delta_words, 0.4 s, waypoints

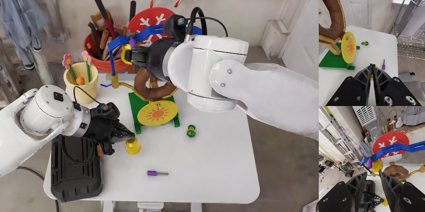R -25 477 457, -46 57 68, 88 40 26, 29. L -59 732 386, 70 70 12, 25 -8 -96, 5. Camera 868, 3 83 56, 100 -3 0

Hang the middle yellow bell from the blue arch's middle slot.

R left 11 down 50 near 7 tipaway 11 tipright 5 open 14 L left 15 up 42 away 30 tipnear 5 ccw 5 tipright 9 close 5
